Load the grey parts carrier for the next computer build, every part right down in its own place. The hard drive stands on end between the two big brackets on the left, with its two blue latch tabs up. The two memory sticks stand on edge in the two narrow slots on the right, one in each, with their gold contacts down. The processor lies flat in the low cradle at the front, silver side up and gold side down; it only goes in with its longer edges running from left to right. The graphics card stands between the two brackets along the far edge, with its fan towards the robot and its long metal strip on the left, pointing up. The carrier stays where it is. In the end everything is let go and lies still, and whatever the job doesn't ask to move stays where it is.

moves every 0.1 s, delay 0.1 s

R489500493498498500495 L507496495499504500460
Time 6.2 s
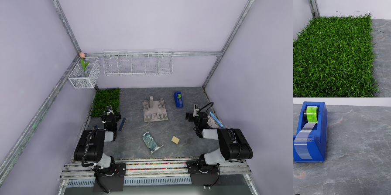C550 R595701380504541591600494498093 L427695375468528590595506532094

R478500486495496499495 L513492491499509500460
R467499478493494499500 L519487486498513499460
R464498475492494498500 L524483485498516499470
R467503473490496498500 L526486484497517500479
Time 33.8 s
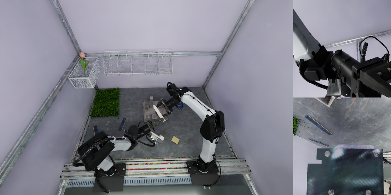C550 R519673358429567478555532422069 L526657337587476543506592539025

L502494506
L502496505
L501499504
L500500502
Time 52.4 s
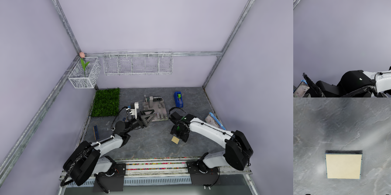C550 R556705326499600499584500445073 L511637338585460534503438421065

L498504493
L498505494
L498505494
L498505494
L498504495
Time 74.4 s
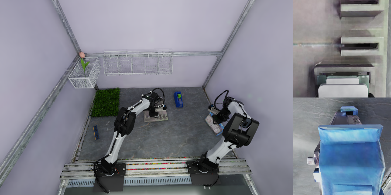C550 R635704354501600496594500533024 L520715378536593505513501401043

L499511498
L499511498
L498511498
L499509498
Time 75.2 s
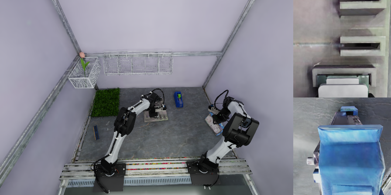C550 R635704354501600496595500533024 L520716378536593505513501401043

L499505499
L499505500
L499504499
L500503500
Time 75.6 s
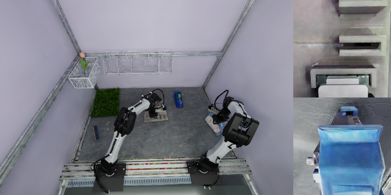C550 R635704354501600496595500533024 L520717378536593505513500401043

L500502500
L500502500
L500502500
L500502500
L500502500
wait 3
L499502500
L499502499
L499502499
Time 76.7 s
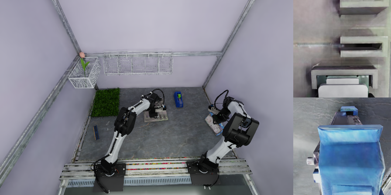C550 R635704354501600496595500533024 L520717378536593505513500401043

R500489500502499500490 L499502499499500500518
R500478501503499501490 L499502499499500500518
R500464501505499501490 L499496499499500500516
R498452500507499502490 L499486499
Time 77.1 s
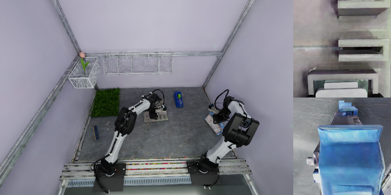C550 R636701355502600497595499533024 L521718378537593504512499401059

R496456497506499503490 L498483499
R492450494507499503490 L497471499
R488444494509499504490 L497461500502499498500
R476444496513499504490 L493454500504498495500
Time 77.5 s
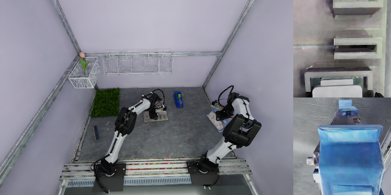C550 R637692356500600501595499532024 L521716377535593502512497401059

R466447497516499505490 L489450499505497491500
R454460498518500505490 L484450499507495487500
R446472500519500506490 L483452502509495484500
R444483503518501507490 L487459504510495482500
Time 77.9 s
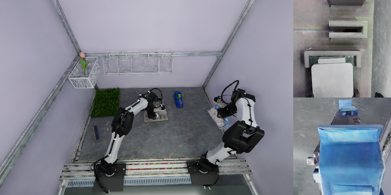C550 R630679355499599513595497531024 L516712375538592502515496401059

R447487508519502507490 L490464506511495481500
R451486513522503506490 L491466506512495480500
R452485515524503505490 L490465506513495479500
R465485514520503505490 L496463510513497482500
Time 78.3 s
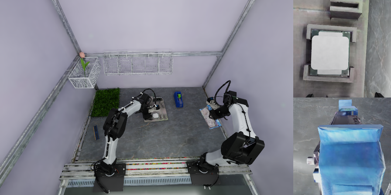C550 R613678353495597523595498531024 L509710372549587507521496402059

R466483517521503505490 L496461511514497482500
R463484519522503505490 L495462510515496481500
R455485518524503505490 L489465504514495480500
R466483516521502504490 L493464507513496483500
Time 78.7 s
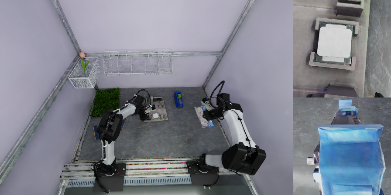C550 R601678354492593535596498529024 L504709371559580514526498403059

R469480518523504504490 L494462510514497482500
R468480521524505503490 L494462509515497481500
R459480521526505504490 L488464505514496480500
R468478520523504504490 L492464507513497484500
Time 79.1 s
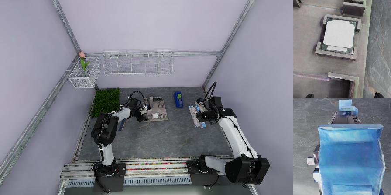C550 R589678354490589544596497528024 L500708371567571520531498405059

R471475523525506505490 L493462508514497483500
R469473525527507505490 L492461507515497482500
R460473524530506505490 L486464503515496481500
R469471523526505506490 L490464506514497484500
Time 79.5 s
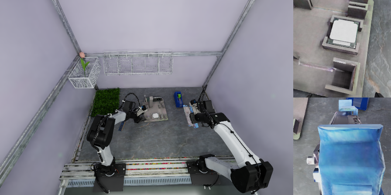C550 R578678354489584553596495527024 L495706370574561527536498407059

R471468526528507507490 L492463507515498484500
R469465528530508508490 L491461506515498483500
R459465526532507508490 L486463503515496482500
R467465523528505509490 L490464504514497486500
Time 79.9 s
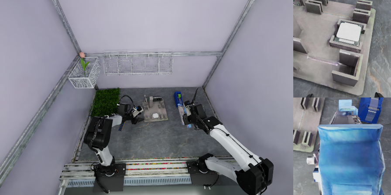C550 R567679355489577563596492526024 L490705369579551534541496409059

R469461525529508510490 L492463505515498486500
R468461527530509511490 L491461505516498486500
R459463526531509511490 L486464503516497485500
R467466523527507511490 L490465503515498488500
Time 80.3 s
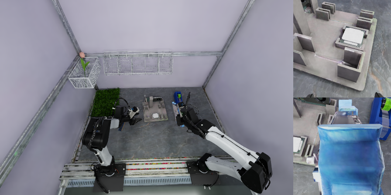C550 R556677356488567573596490525024 L486704369583540539545495411059

R468463523528508512490 L492464504515499489500
R467459522529509514490 L492465503515499489500
R459458522531509514490 L487469501514498488500
R468460518527508514490 L490473501512498491500
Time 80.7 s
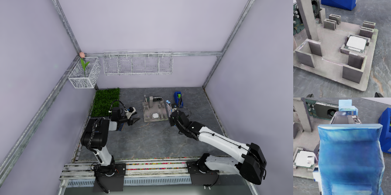C550 R544677358488557581596487524024 L482700369585529545548495412059

R469458518527509515490 L491475501512498491500
R469455518528510516490 L491476501512498491500
R465456518529510517490 L488478500511498490500
R457454515530508518490 L487477500511497490500
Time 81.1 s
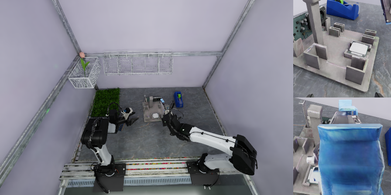C550 R533678360488546588596485521024 L479699368585520548550494414059

R457449515531508519490 L487474499513497489500
R463443514530508520490 L489473499513498491500
R463440517530508521490 L492474500512499493500
R463439519529508522490 L496473501512500496500
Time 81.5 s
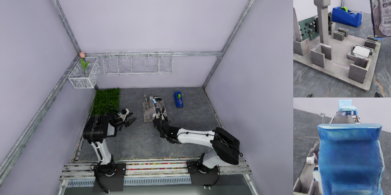C550 R519680362486533593596482520024 L475699368585511552553490416059

R472441517525508521490 L499476500511500498500
R477448519521507520490 L499481499509500500500
R483452521519506519490 L498484499507499500500
R484455522517506519490 L498486499507499500500
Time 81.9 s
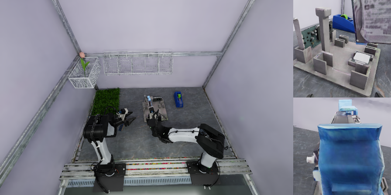C550 R508678367487519597597484516024 L475696368585507552553493415059

R488461521515504517490 L498486500506499500500
R495462520513504516490 L499486501506500500500
R499461520512504516490 L499489501504500500500
R498460517511503516490 L500494500
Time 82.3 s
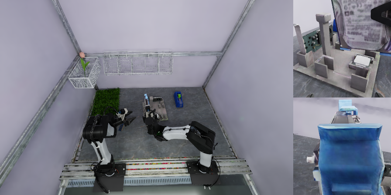C550 R503679373489515598598485514024 L474693368585504553553497415059

R496461514511502516490
R495462512510501515490
R495463511510501515490
R496464512510501515490
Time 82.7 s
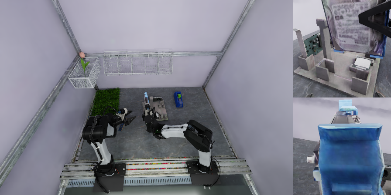C550 R502679376489514598598486513024 L474692368585504553553498415059

R497464511510501514490
R498464509510501514490
R499462507510501514490
R499460505510501515490
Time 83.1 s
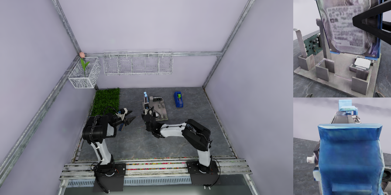C550 R501680377490514598598486512024 L474692368585504553553498415059

R499459505511501515490
R499460505510501515490
R499460504510501515490
R500462504510501514490
R501466502509501513490
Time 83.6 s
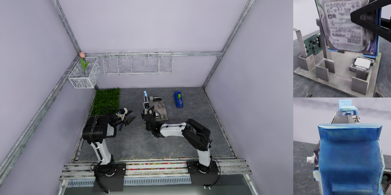C550 R501678378489512599599488512024 L474692368585504553553498415059

R501472501508501511490
R501476500506500509490
R501480500505500507490
R502485499503500505490
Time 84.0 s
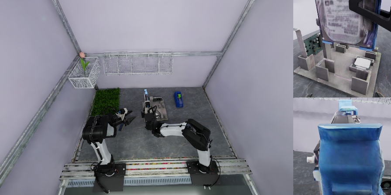C550 R500674379489507599599494511024 L474692368585504553553498415059

R502488499502500504490
R501491499
R501496499
hold
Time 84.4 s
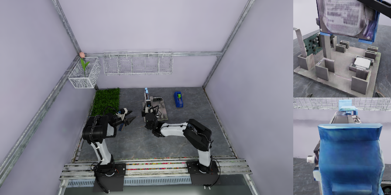C550 R501669379489503599599499511024 L474692368585504553553497415059

R500504500
R499504500
R499504500
R499504500
R499504500
R499504500
R499504500
R499504500
R499510501
R499517501
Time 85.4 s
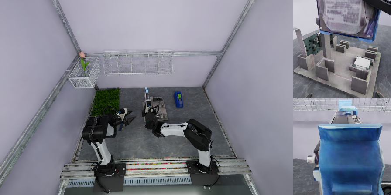C550 R501669379489504599599499511024 L474692368585504553553497415059

R499528502500500500490
R498539503500500501490
R499549503
R500553502498500499490
